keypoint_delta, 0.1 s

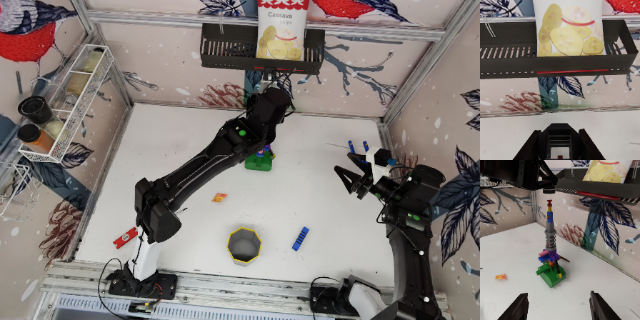R 298 635 385, -69 13 72, 72 -2 69, 54. L 85 558 565, 13 27 95, 99 -1 -13, 32. Camera 935, 1 85 53, 100 -1 0

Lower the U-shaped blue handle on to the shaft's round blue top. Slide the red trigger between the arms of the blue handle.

R498497496494501491497502500 L503510501466498505528498496
